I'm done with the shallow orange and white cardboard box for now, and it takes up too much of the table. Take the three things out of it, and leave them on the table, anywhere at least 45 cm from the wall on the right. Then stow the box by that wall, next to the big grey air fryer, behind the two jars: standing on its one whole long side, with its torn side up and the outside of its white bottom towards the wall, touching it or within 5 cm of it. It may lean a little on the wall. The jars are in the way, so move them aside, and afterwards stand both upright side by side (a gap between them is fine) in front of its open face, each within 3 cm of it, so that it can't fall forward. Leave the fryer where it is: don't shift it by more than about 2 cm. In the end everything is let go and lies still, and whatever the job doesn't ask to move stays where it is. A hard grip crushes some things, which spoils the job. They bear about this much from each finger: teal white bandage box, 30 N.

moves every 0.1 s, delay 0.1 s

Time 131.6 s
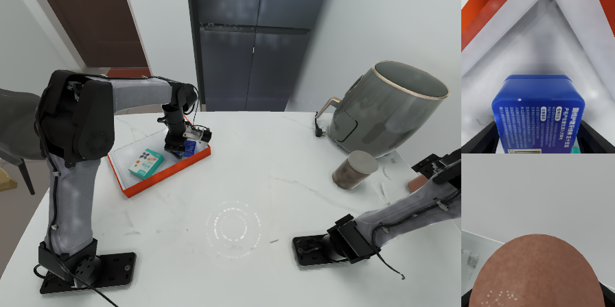C554 R676629322570563534542502409091 L463644357497600501492500400080

hold
hold
hold
hold
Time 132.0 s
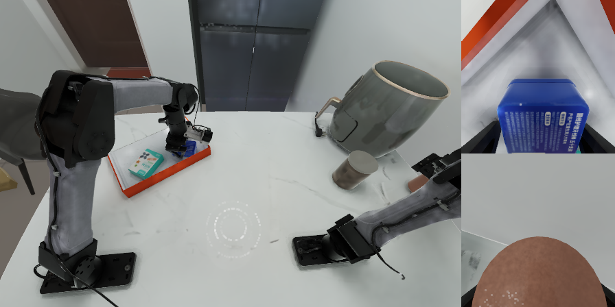C554 R677628323570563534542503409091 L464644358498600502491502400080

hold
R500499500500500500495 L500500499499500500495
R500499500500500500495 L499500499499500500495
R500500500500500500495 L499500499500500500495
R499500500500500500495 L499499499500500501495
R499500500500500500495 L499499499500500501495
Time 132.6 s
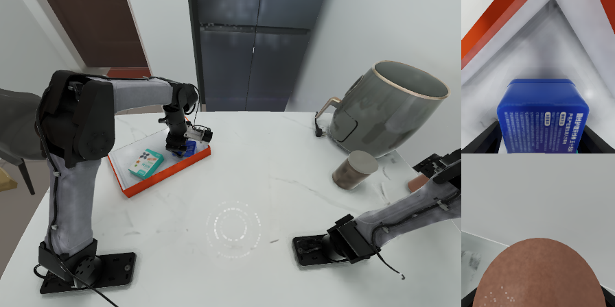C554 R677628323570563535542503409085 L464645358498600502491501400074

R499500500500500500495 L500499500500500500495
R499500500500500500495 L500499500500500500495
R499500500500500500495 L501499500500500500495
R499500500500500500495 L500499500500500500495
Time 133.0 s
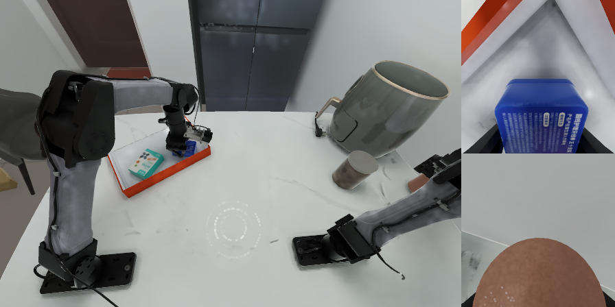C554 R677628323570563535542503410077 L464645358497600502491501400066

R499500500500500500495 L500499500500500500495
R500500499500500500495 L500499500500500500495
R500500499500500500508 L500499500500500500495
L500499500500500500495
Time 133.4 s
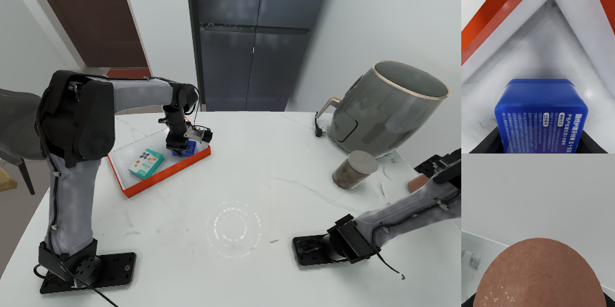C554 R677628323570563535542503410077 L464645358497600502491501400060

L500499500500500500495
L500499500500500500495
L500499500500500500495
L500499500500500500495
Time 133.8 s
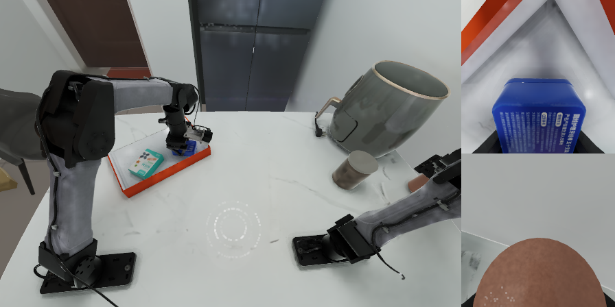C554 R677628323570563535542503410077 L464645358497600502491501400057

R499494499 L500488500500500500508
R498487499 L500476500
R492481496 L500453500500498500500
R485474493 L499433500500496500500
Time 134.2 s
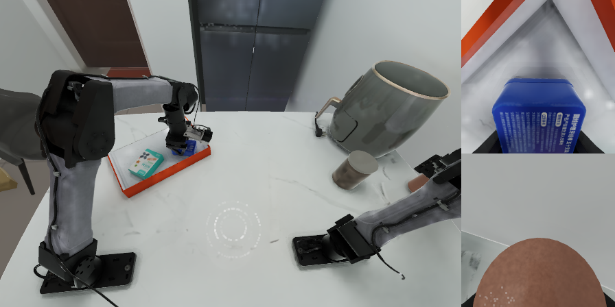C554 R676628323570563534542503410077 L464643358497600501491501400057

R475475487 L486431493500492500500
R465482482 L471436484499488500500
R453495475 L446456471497483501500
R447503472498501503500 L428468469499479500500
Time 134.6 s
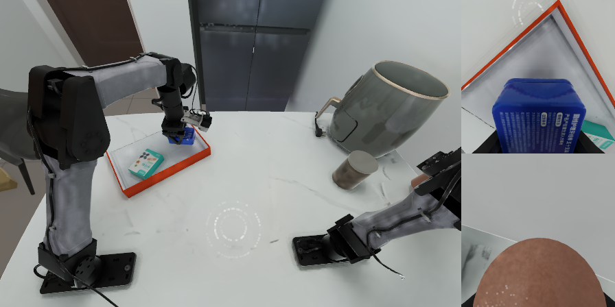C554 R669621319571561535543503410077 L462627358498600502496502400057

R446503470498501503500 L417481467499475500500
R448501471 L419488471501474500500
R453502472 L424492477504475500500
R457505475 L427493480507475500500
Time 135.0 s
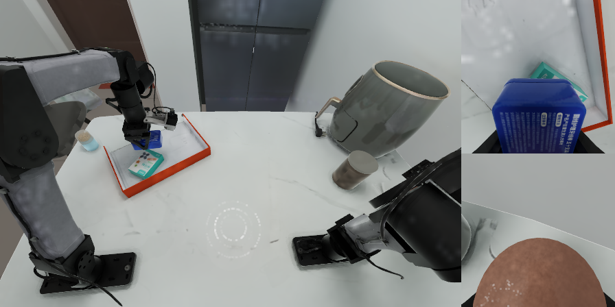C554 R651619310572560535542503410077 L432624345496600493525495403057

R463510479498501503500 L426493482508475500500
R467513482498500504500 L425492484509474501500
R473516485498500504500 L425493484508476501500
R477516486498500504500 L425495482507477501500
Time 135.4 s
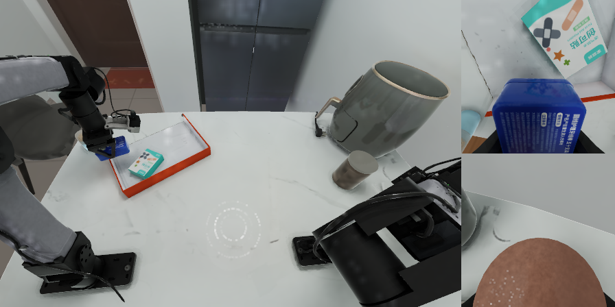C554 R642620306572560535542502409077 L409624338498600493550495413057

R481517489498500504500 L432503483507481502500
R484518491499500503500 L438510484506484502500
R488518494 L458522491506489503500
R491517495 L472532499506491503500
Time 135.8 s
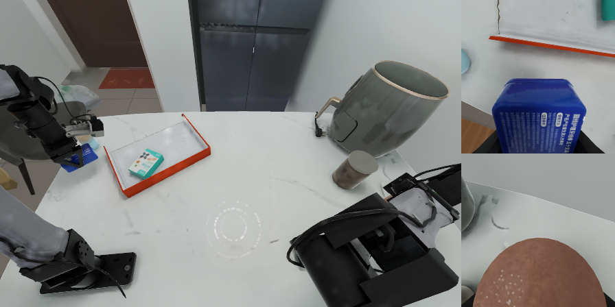C554 R637624303571562534542503409077 L387627330499600494571496429057

R494513497 L487536504505494503500
R497508498 L491534507505495502500
R500502499 L492528510505496503500
L492523510506496503500
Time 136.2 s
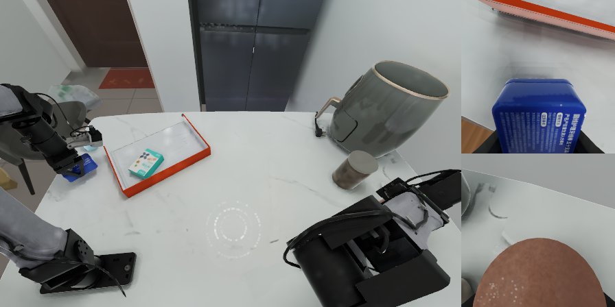C554 R635628302569564534542503409077 L384639328499600494574497433057

L493518509505497503500
L493515506504497502500
L494509506504497502500
L495506504503498501500
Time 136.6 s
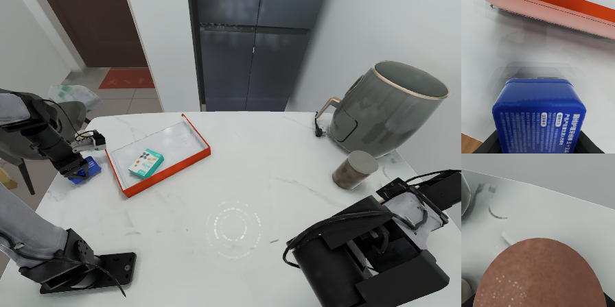C554 R635628302569564534542503409077 L383643329498600496574499433057

L496503503503498501500
L496503502502498501500
L496503502
L497503502
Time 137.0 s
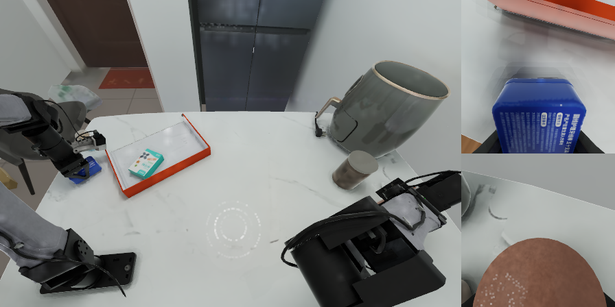C554 R635628302570563534542503409077 L383644330497600497574500433057

L497502501
L498502500
L498501500
hold
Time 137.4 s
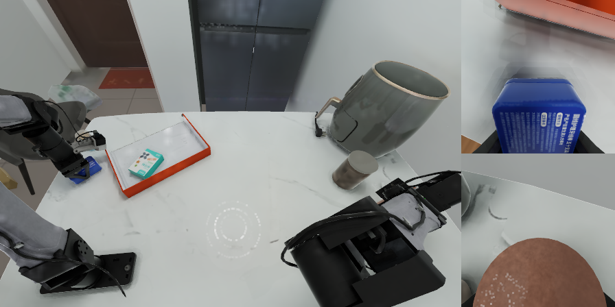C554 R635628302570563534542503409077 L382644330497600498575501434057

hold
hold
hold
R500500500500500500515 L500500500500500500534
R500500500500500500515 L500499500500500500534
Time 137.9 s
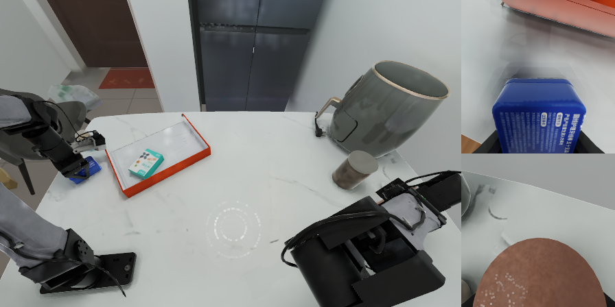C554 R635628302570563534542503409080 L382644330497600499576501434064

R500501499499500500508 L500499500500500500519
R498504499
R498505499
R498505499
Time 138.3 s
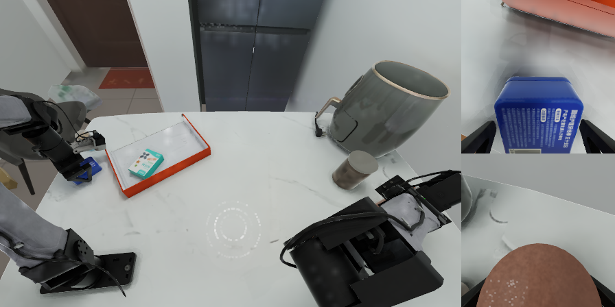C554 R636627302571561535542503409091 L382644330497600499576501434090

R496494498 L500493500
R494483497 L500486500
R489459497499499502500 L500471500
R486437498499497502500 L500457500
R476436512496490504500 L503443500500499500500
R465451526493482508500 L507434497500498500500
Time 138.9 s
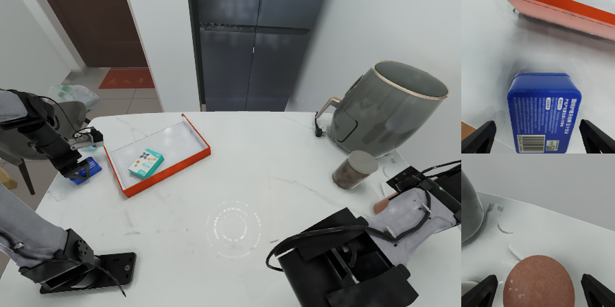C554 R636610302574557537543502410091 L381640331497600499576502435090

R459480535490478511500 L520439495499496499500
R464499531488481511500 L531449494498495499500
R462509532486481510500 L548467495497494498500
R459506537486478507500 L558478499497493498500
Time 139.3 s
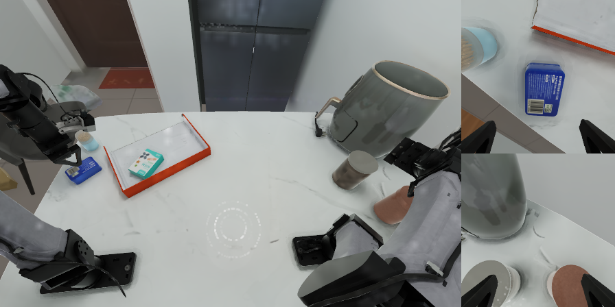C554 R622600318557563554569500427091 L387624333496600500579503438090

R450501540487473505500 L562485502499491499500
R444500537488471504500 L563489501499488499500
R439502531488469504500 L562493500499487499500
R436504528487468503500 L561494500499486499500
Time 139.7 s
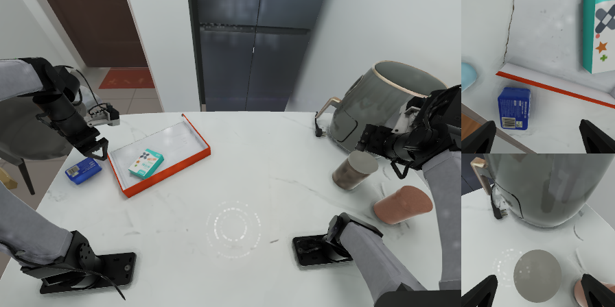C554 R604600332534570563589498454091 L404623337496600499581503441090

R436506524487468503500 L558495500499486500500
R435507522487468503500 L555496500500486500500
R431507521488467503500 L547497501500488500500
R425506523489465503500 L540497502500489500500
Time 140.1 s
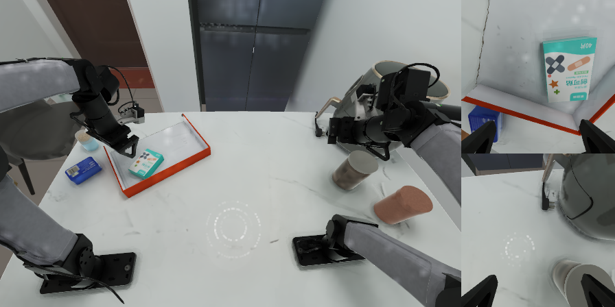C554 R583602341509578562599497489091 L423623338496600499586503449090

R427504523490469503500 L530498503500491500500
R432504522491473503500 L524497505500493500500
R447503516493480503500 L515496505500496500500
R459501512495486503500 L509494504
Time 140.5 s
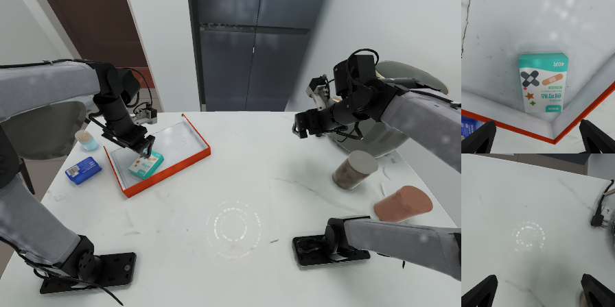C554 R560605349488583554597499523091 L432624339496600498589503455090

R476498506497492502500 L505494502
R486496504499496501500 L504494501
R493496501 L504495501
R494497501 L504494501
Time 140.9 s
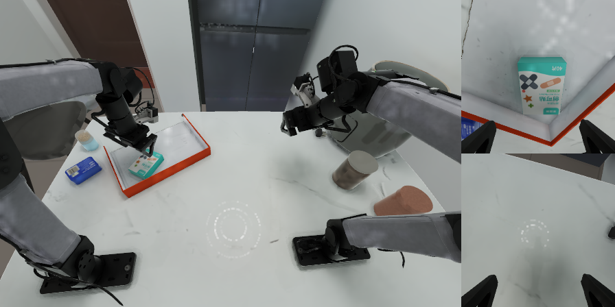C554 R554605350483585551595501531091 L433624340496600498590503457090

R495497501 L504496499
R495497501 L503498497
R496498501 L501500497
R497500499 L500500498
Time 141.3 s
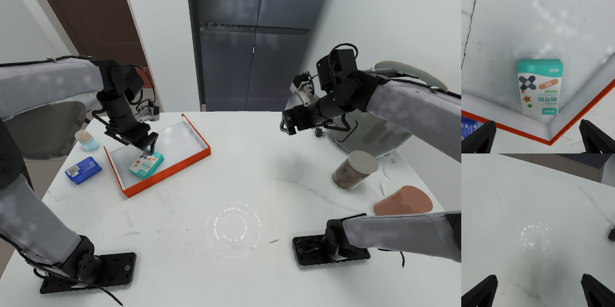C554 R553604351482584551595501532091 L434623340496600498590503456090

R499502498
R500502498
R500502498
R500501497
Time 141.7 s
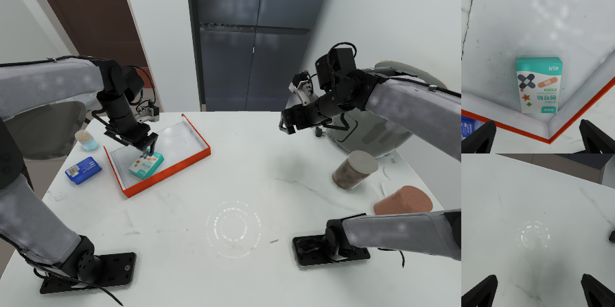C554 R552604351482584551595501532091 L434623339496600498590503456090

R500501497
R500501497
hold
hold
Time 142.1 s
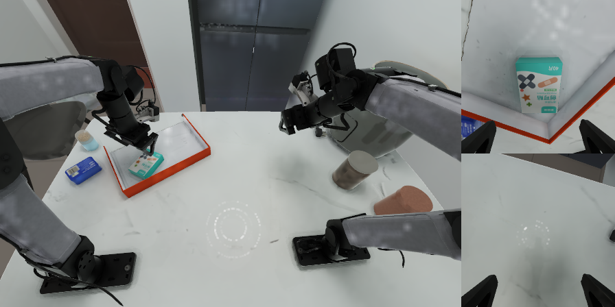C554 R552605351482585550595501532091 L434623339496600498590503456090

hold
hold
hold
R490501503500499501500 L500507503502499499500
R480503505 L501513506503499499500
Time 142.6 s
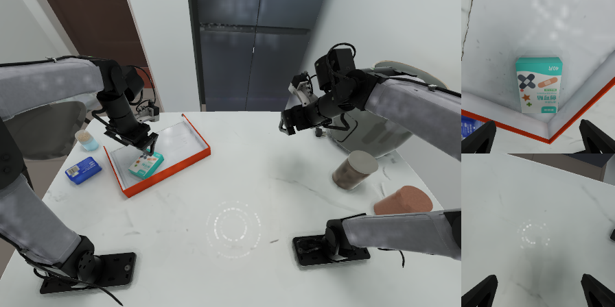C554 R552605350482585550595502533091 L434623339496600498590503456090

R461506510499497500500 L501520506503499499500
R448509516500497499500 L501526505
R439510522501497499500 L501528504
R437510527503498498500 L501527505
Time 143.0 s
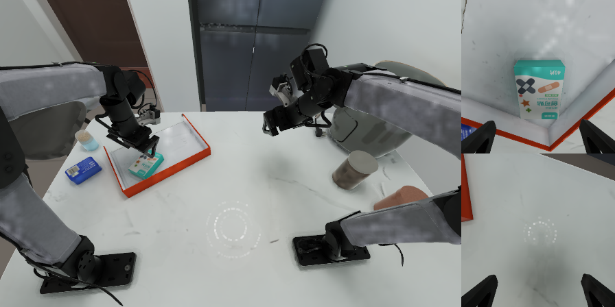C554 R536608350476587543591505541091 L434627339496600498590503457090

R436508530504499498500 L501525505503499499500
R435507532505499498500 L501524506503499499500
R434508531504498498500 L501524505503499499500
R435510530504498498500 L501524505503499499500
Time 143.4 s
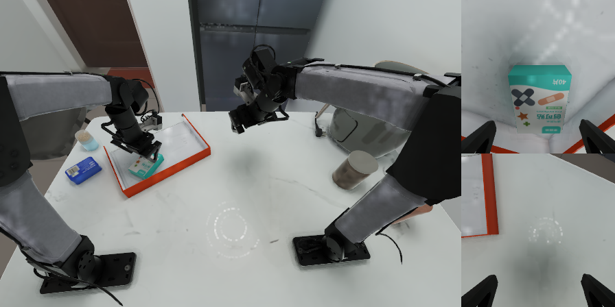C554 R509612357473588539587505550091 L434634340496600497590503457090

R436515528503498498500 L501524503
R438521524502497497500 L501524503
R447528520501498496500 L501522502
R457533515500499495500 L501520502502500499500
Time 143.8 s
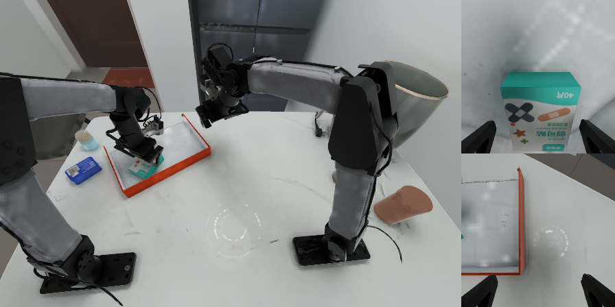C554 R487615363468587538583506556091 L434639339496600497591503458090

R473532510500500494500 L501517502
R483528509500501494500 L501515501501500500500
R496519508501502495500 L500512500
R503512507502503495500 L500509499
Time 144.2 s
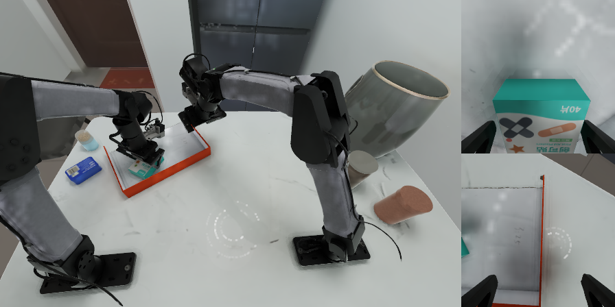C554 R475623365467588535581506559091 L434642339496600497591503458090

R507509506502503495500 L501507499
R507508506502503495500 L501507499
R507508506502503496500 L501507499
R507509506502503496500 L500507499
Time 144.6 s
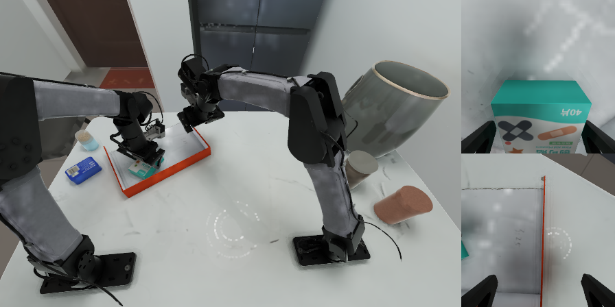C554 R474623366468588536581506558091 L434643339496600497591503458090

R506509505501502496500 L500505500
R505509503501502497500 L500503501
R503507502 L500501502
R502502501
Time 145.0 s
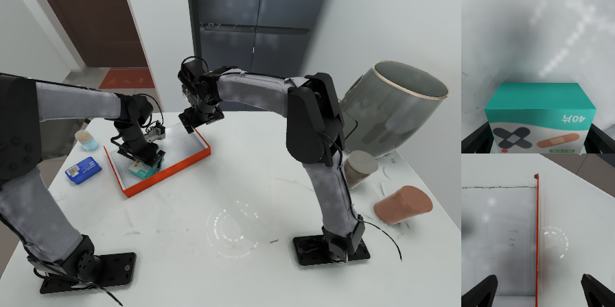C554 R476625367472588538582502557091 L434644339496600498591503458090

hold
hold
hold
hold
hold
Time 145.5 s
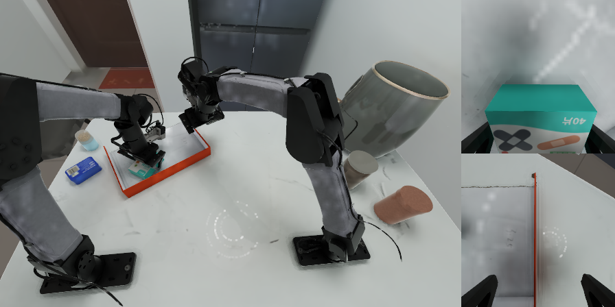C554 R476625367473588538583501556091 L434644339496600498591503458090

hold
R499499501
R499498501
R499498501
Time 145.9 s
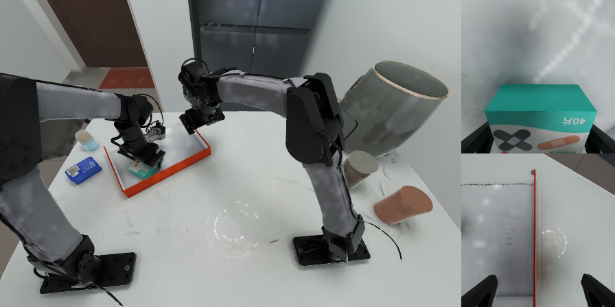C554 R477626367473589538583501556091 L434644339496600498591503458090

R499497501
R499497501
R499497501500500501495 L500500499500500500495
R499498500500500500495 L500500499500500500495
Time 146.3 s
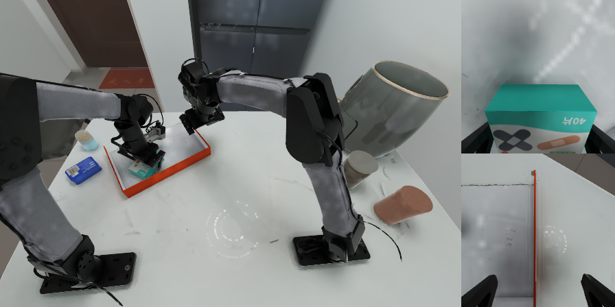C554 R476626367473588538583501556090 L434644339496600498591503458089

R499498500500499500495 L500499500500500500495
R499498500500500500495 L500499501500500500495
R499498500500500500495 L500499501500500500495
R499498500500500500495 L500498501500500500495
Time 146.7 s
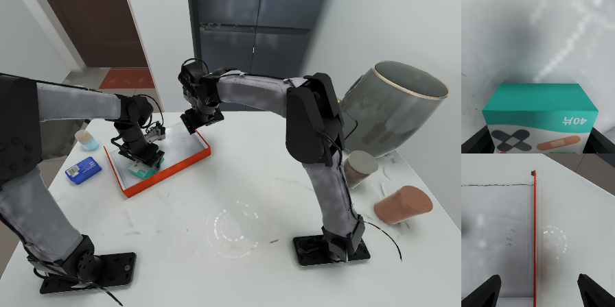C554 R476626367473588538583501556083 L434645339496600498591503458082

R499498500500500500495 L500499501500500500495
R499498500500500500495 L500499501500500500495
R499498500500500500495 L500499501500500500495
R500499500500500500495 L500499501500500500495
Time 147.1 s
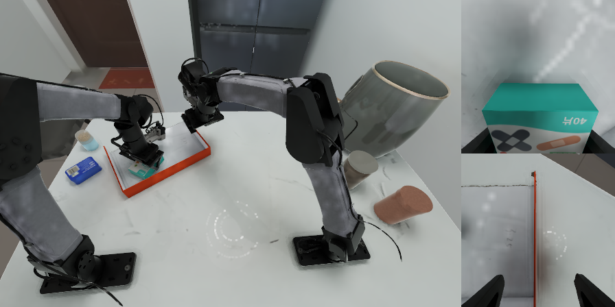C554 R476625367472588538583502556076 L434645339496600498591503458075

R501500499499500500495 L500499501500500500495
R501501499499500500495 L500499501500500500495
R501501499499500500495 L500499501500500500495
R501501499499500500495 L500499501500500500495
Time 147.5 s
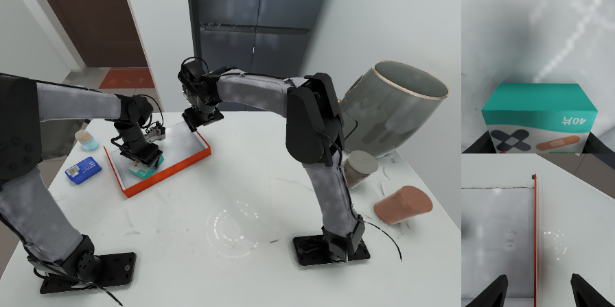C554 R476625367472588539583502556068 L434645339496600498591503458068

R501501499499500500495 L500499501500500500495
R501501499499499500495 L500499501500500500495
R501501498499499500495 L500499500500500500495
R500501498499499500495 L500499500500500500508
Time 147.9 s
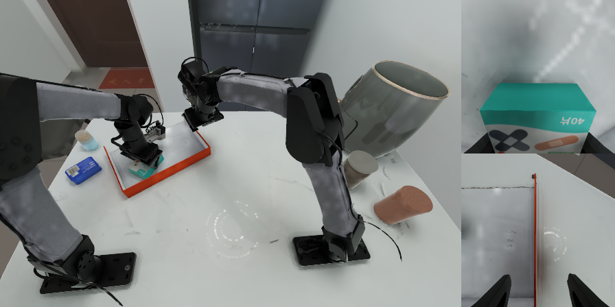C554 R476625367472588538583502556061 L434644339496600498591503458067

R500501498500499500495
R500501499500499499495
R500501499500500500495 L500500499500500500508
R500501499500500500495
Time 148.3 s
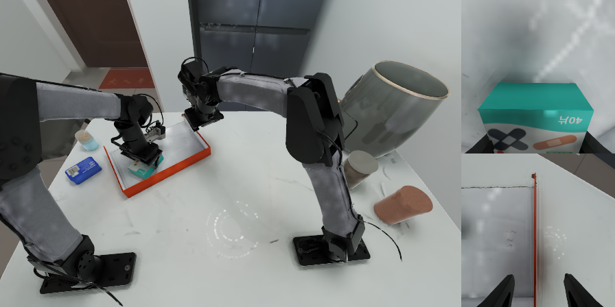C554 R476625367472588538583502556054 L434644340496600498591503458065

R500501500500500500495
R501501500500500500495
R500501500500500500495
R500501500500500500495
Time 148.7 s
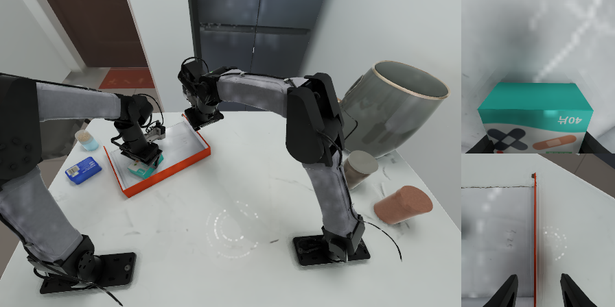C554 R476625367472588538583502556046 L434644340496600498591503458064

R500501499500500500495
hold
hold
hold
